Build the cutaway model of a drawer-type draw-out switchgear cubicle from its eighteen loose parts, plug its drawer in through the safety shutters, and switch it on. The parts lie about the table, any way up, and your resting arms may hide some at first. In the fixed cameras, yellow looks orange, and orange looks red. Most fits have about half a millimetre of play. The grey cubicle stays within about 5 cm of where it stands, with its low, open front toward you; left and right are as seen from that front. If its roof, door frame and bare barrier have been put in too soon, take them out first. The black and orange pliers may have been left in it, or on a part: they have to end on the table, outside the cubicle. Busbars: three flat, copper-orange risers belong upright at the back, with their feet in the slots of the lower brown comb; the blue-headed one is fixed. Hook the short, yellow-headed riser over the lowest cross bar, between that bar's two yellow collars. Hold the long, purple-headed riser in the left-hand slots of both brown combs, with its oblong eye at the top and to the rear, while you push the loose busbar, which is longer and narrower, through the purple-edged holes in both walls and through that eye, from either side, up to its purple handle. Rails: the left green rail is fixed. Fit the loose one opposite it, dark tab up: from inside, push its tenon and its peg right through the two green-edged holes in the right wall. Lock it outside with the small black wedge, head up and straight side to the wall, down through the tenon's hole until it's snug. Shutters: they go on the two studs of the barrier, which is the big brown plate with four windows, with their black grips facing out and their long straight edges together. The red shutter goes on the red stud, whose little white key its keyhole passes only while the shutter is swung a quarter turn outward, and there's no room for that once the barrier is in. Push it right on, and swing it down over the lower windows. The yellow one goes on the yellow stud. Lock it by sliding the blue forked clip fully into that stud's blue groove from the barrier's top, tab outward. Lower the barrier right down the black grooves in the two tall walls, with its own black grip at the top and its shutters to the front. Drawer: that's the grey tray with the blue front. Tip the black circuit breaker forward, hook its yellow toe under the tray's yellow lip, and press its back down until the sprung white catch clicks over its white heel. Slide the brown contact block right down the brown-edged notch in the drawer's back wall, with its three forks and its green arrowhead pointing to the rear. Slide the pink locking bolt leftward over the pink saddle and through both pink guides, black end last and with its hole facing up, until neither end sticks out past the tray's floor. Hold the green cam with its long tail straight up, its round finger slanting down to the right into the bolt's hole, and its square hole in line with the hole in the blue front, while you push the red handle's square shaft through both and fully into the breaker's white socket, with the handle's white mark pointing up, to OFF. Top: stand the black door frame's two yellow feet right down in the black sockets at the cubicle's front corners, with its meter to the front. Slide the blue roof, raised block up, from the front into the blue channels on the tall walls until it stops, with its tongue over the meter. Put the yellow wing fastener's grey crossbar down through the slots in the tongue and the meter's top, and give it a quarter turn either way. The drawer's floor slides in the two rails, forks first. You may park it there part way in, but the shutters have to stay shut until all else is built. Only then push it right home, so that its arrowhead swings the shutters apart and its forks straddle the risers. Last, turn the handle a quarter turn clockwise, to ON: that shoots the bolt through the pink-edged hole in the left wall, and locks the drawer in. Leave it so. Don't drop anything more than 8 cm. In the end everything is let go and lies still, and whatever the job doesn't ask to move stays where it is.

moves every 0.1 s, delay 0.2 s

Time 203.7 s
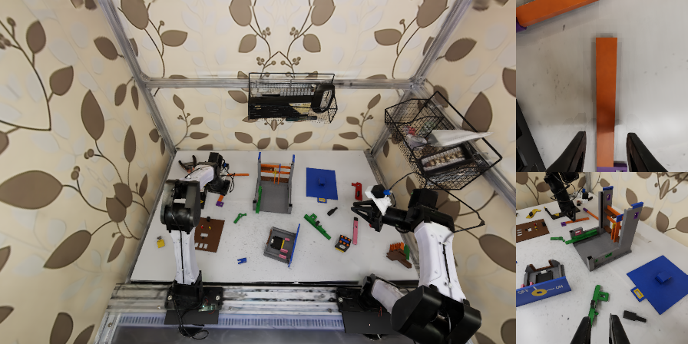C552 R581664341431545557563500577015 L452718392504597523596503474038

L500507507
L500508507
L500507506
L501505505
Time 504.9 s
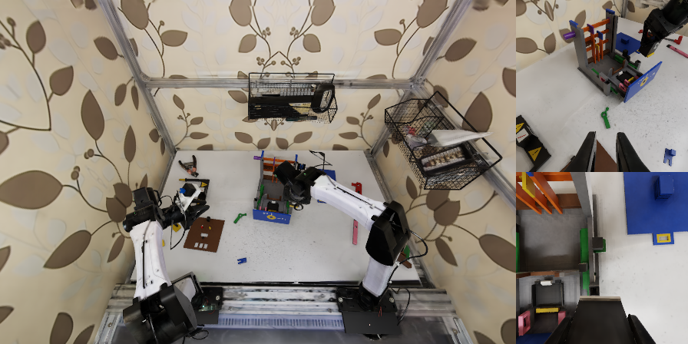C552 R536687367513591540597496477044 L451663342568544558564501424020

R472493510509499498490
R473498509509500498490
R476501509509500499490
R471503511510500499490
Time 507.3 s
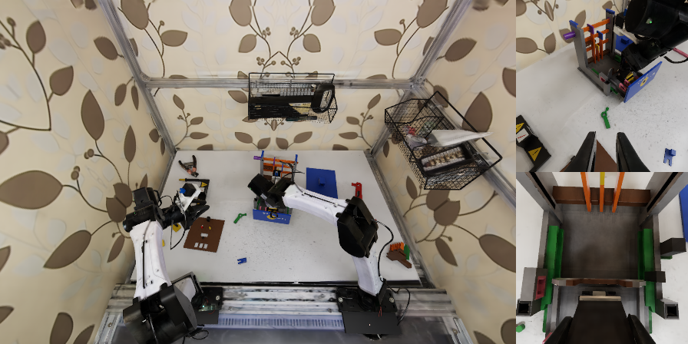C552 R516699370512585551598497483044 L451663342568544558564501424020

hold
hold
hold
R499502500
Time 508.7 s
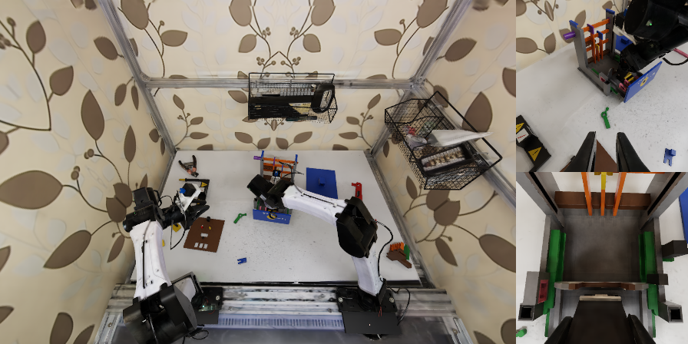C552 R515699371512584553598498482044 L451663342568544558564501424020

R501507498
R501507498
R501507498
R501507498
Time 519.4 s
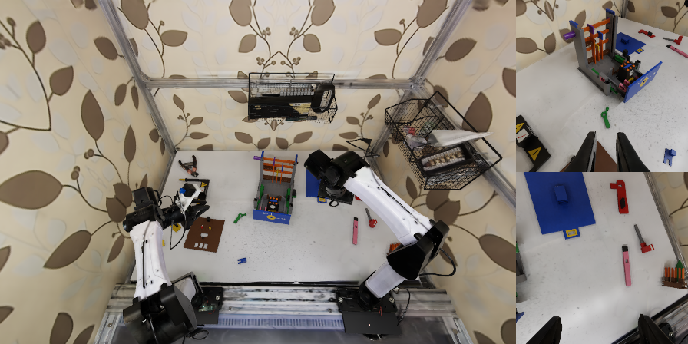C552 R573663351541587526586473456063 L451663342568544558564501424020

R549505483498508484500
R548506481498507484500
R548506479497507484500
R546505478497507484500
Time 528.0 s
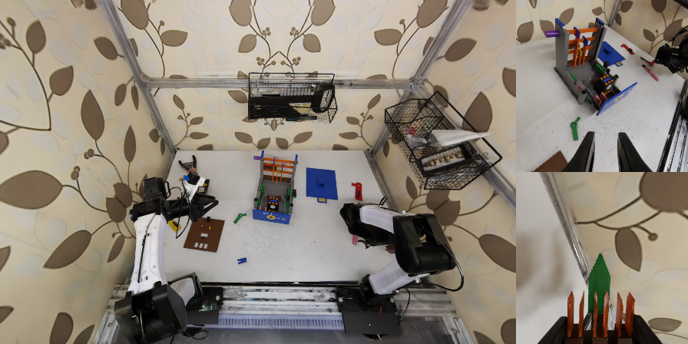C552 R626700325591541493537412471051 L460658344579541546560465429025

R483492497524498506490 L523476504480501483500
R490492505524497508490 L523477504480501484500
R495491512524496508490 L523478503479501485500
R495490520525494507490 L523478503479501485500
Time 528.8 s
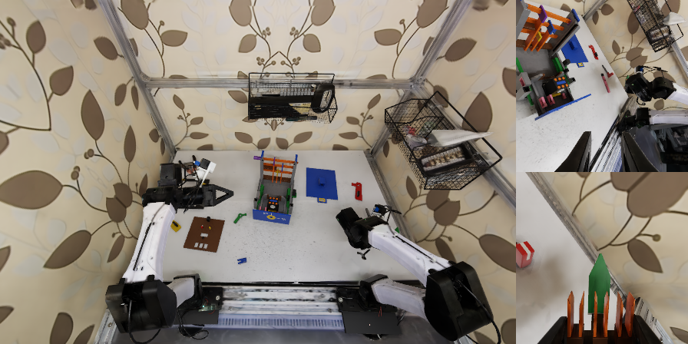C552 R619692327584549524552441438051 L475650345590534527543423453030

R471489540526492507490 L523478499477504489500
R467490540527492509490 L524479498477504490500
R464489539528493511490 L526480497477504491500
R462489537529494513490 L529481496477504491500
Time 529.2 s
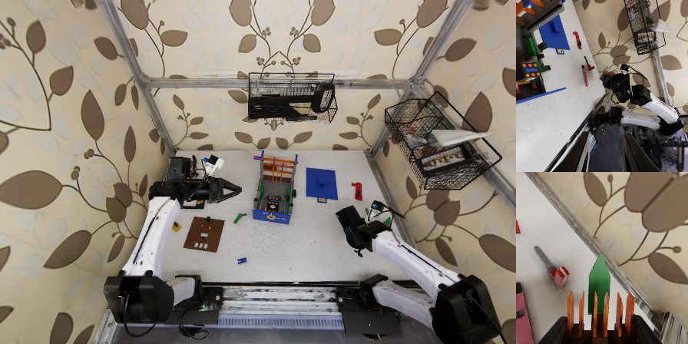C552 R613690334578549539561457433051 L481646344594530517535411469030

R460488535528494515490 L532487500485503494500
R459487534528494517490 L534493505492501496500
R458485531528494519490 L523497508497499497500
R456485530527494520490 L511500510500496499500
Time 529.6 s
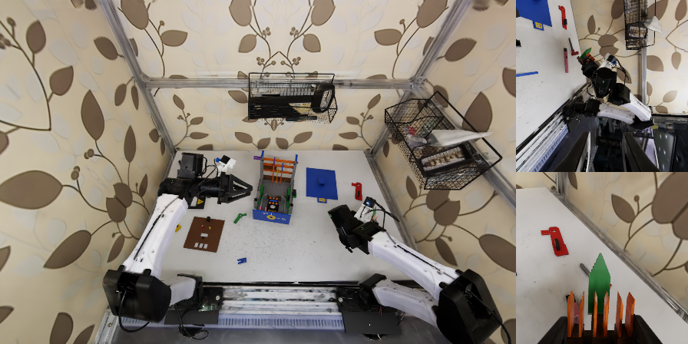C552 R602688344567546558571482432051 L493643341597526504526404488030

R453484527527494521490 L502497510502495500500
R452483526526493522490 L500496508504496500500
R452481523525493524490 L499497506504497500500
R452479520525493525490 L499498505504498500500
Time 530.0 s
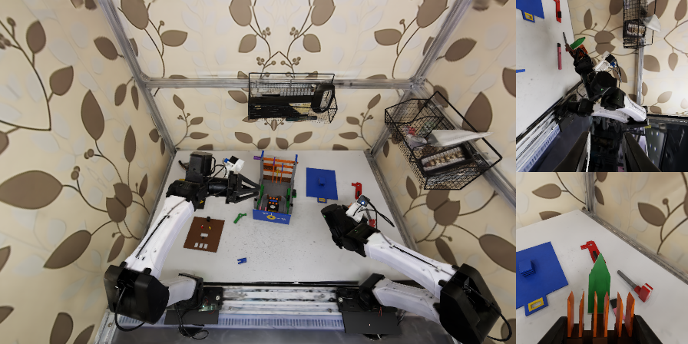C552 R590685350554542572578507438051 L496643342597525504525404492030

R450478517524492526490 L500499503503498501500
R449478515523492526490
R450477513521492527490
R451475510521492528490
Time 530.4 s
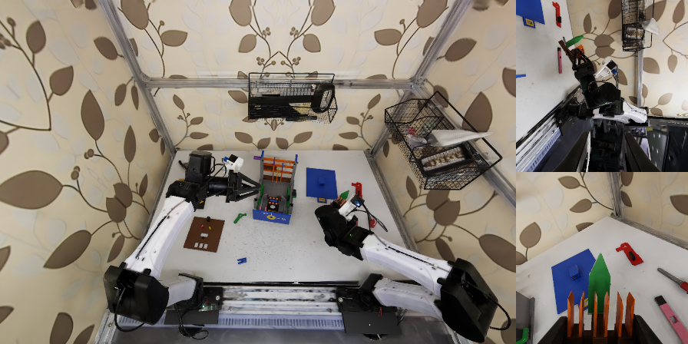C552 R577681353540536584579532448051 L496643343597525507526404489030

R451473507520491529490
R450471505519491530490
R451471502518490531490
R451471500517490531490
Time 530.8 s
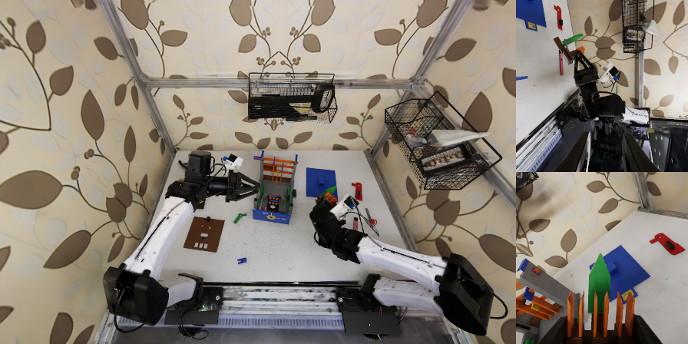C552 R565676354526530592574555462051 L496643343596525507526404489030

R452469497517489532490
R453469495516489533490
R454468492515488533490
R456468490513488533490
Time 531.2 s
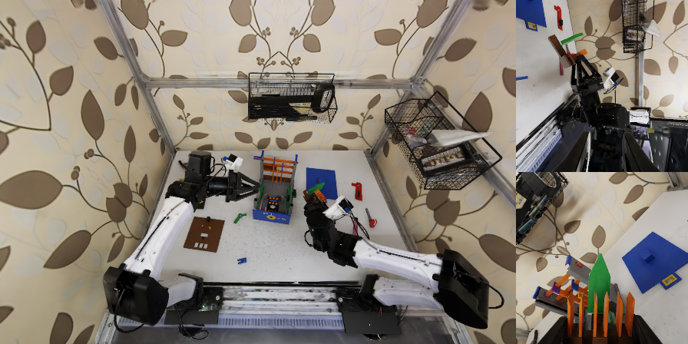C552 R553670352511522597562575476051 L496643343596525507526404489030

R457468487512487533490
R458468486511487533490
R459467483511487534490
R461466482510486534490
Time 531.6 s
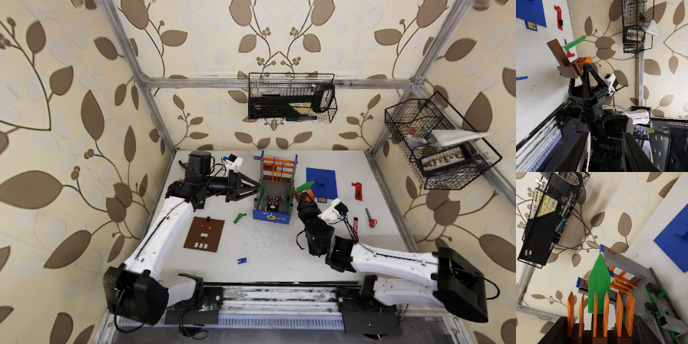C552 R543664348497513599544589490051 L496643343596525507526404489030

R464465479509486534490
R467465479508486534490
R474472484507489527490
R477474485506489525490
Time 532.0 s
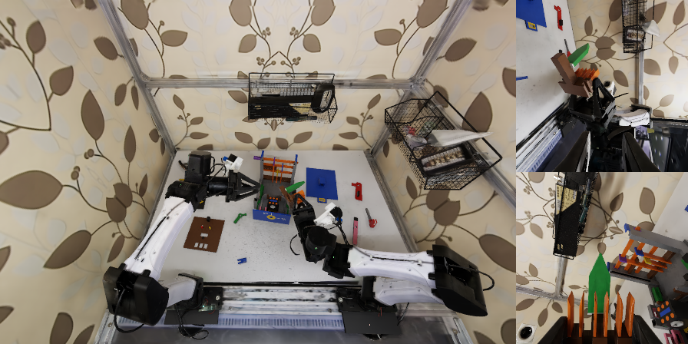C552 R534658343484504599521598500051 L496643343596525507526404489030

R480475486505490523490
R480476484505489522490
R482479486504490520490
R484481487504491518490
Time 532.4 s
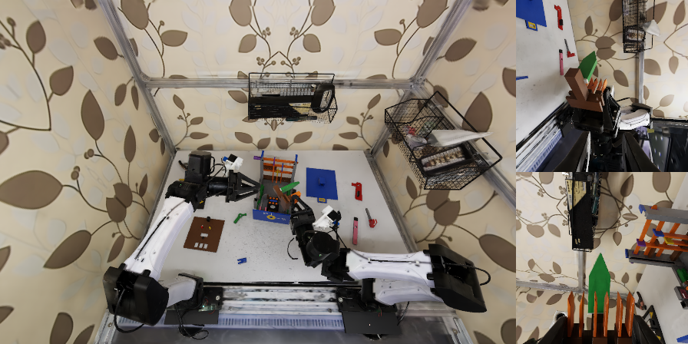C552 R530654339478498598505600504051 L496643343596525507526404489030

R485483488503491516490
R485484488503491515490
R485485489503492515490
R485484488503492515490
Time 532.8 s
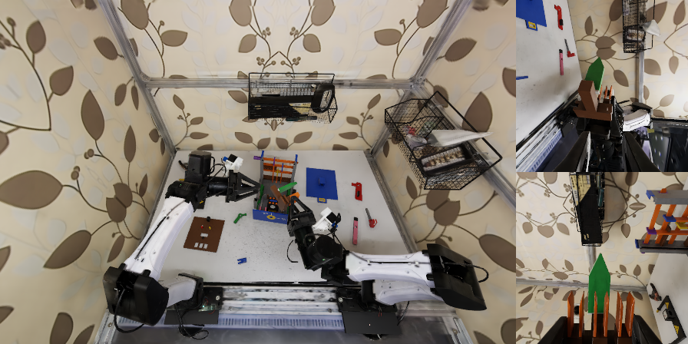C552 R528652337475494597496600505051 L496643343596525507526404489030

R486485489503492514490
R489486491503493512490
R491487494502494510490
R491489494502494509490
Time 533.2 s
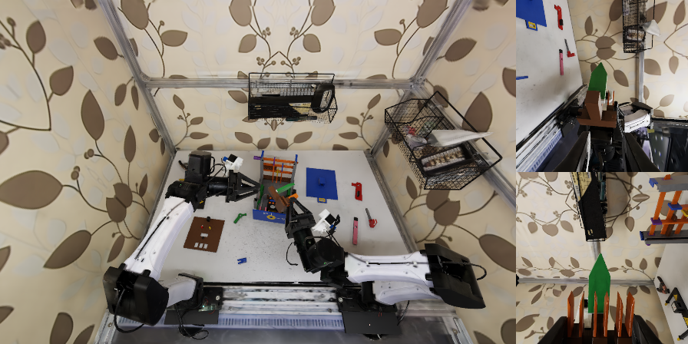C552 R527650335472492596489599506051 L496643343596525507526404489030

R490490494502494508490
R490490494502494507490
R491491495502495506490
R493492497502496505490
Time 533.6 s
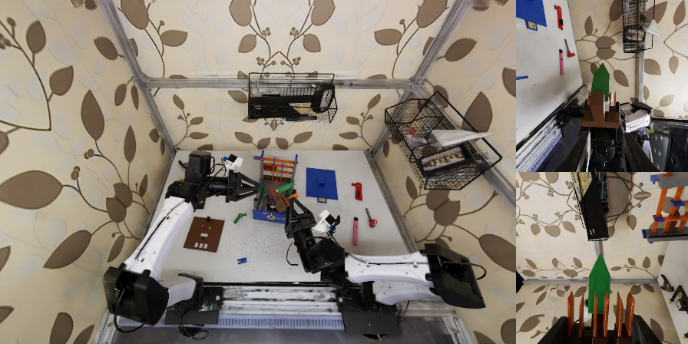C552 R526650335471490595486599506051 L496643343596525507526404489030

R495494498502497504490
R497495499501498502490
R498496500
R499498500
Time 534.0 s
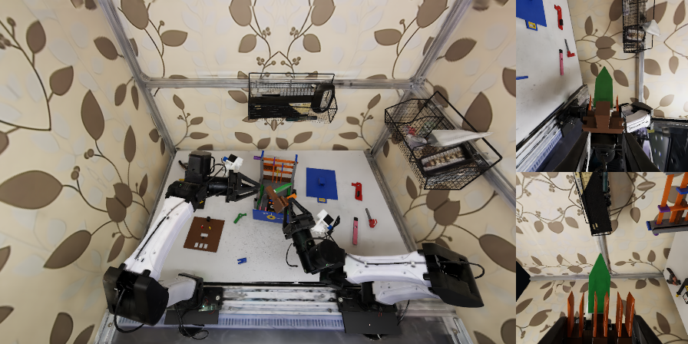C552 R525649334468488594482598506051 L496643343596525507526404489030

R500498500
hold
hold
hold
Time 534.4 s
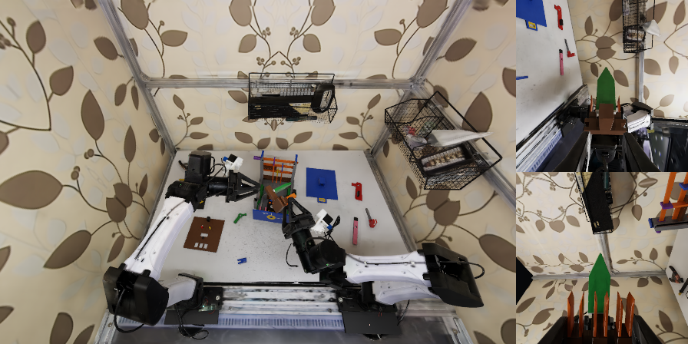C552 R524648334468487594481598507051 L496643343596525507526404489030

hold
L505501501
L511503502
L515504503
L516504505
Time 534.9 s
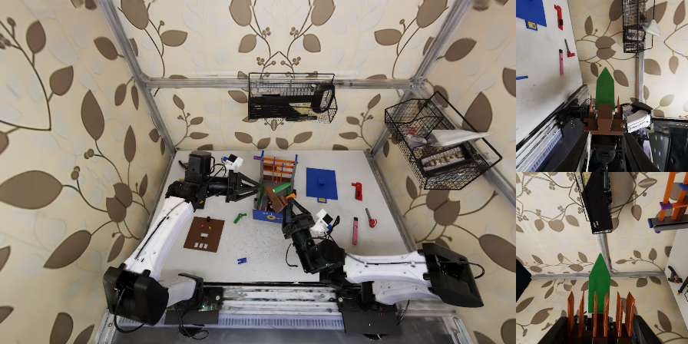C552 R524648334468488594482598506051 L497643342597525507526404489030

R501498500 L513503507
R501498500 L511502509501497501500
L510503509501497501500
L509503508501497501500
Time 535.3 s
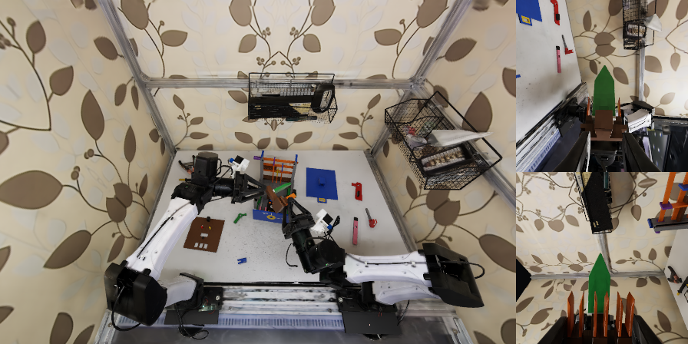C552 R524648334468488594482598506051 L501644342597525505526404489030

L508502507501497500500
L508502507501497500500
L507502507501497500500
L506501506
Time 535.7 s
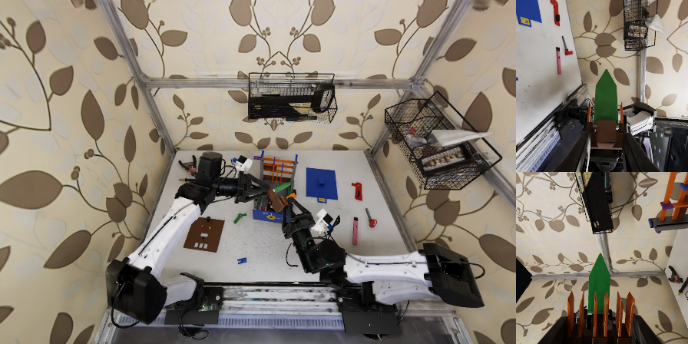C552 R524648334468488594482598506051 L504645342597526505526404489030

L504501506
L502502506
L501501506500498500469
L501502505500498500469
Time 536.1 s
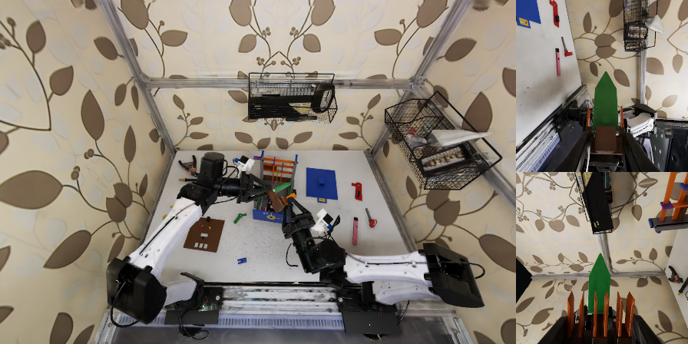C552 R524648334468488594482598506051 L505645343597525506526404488030

L501501505500498500485
L501501505500498500485
L501501504501498500485
L501500504
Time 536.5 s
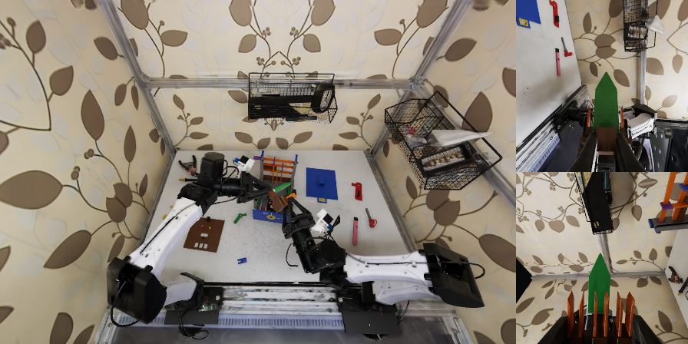C552 R524648334468488594482598506051 L505645343597525506526404489016

L500500503
L500499503
L500499503
L500500503
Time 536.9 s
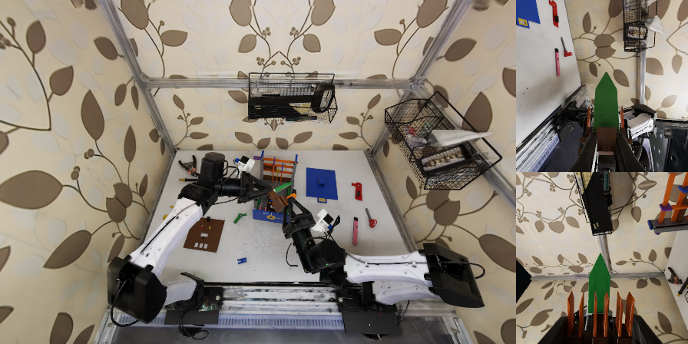C552 R525648334469488594482598506051 L505645343597525506525404489016

L500500503
L500499503
L500499503
L500499503
L500500503
L500500502
L500500502
L499500502
R503496502500502501514 L499500502
R507492504499505502514 L499500502
R507492503499505502513 L499500502
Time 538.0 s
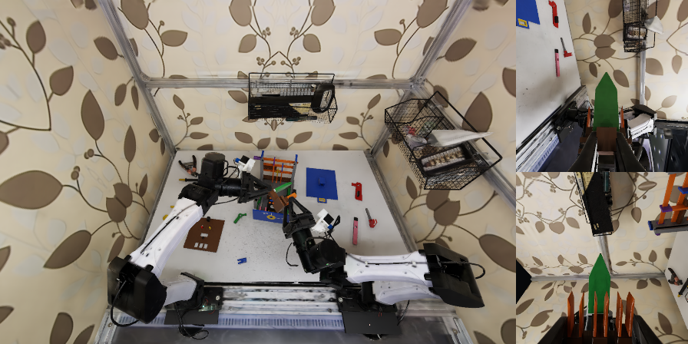C552 R525648334469488594482598506051 L505645343597525506525404489016

R507496503499505501500 L500499494498503499490
R509507500498505497500 L501498489498505499490
R510513497498505495500 L501498489498506498490
R512514491498505495500 L501498489498506498490
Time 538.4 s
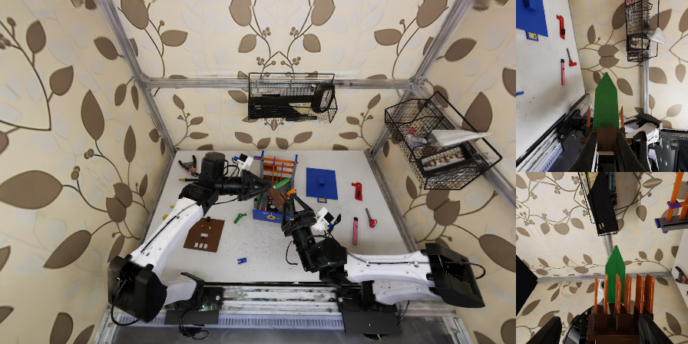C552 R525645334470486594478597507064 L505646346595527513528405488016

R513516487498505495500 L500498491498505499490
R514516490498506495500 L501499492498504499490
R514515493498506495500 L500499495
R513515495498506495500 L500498497
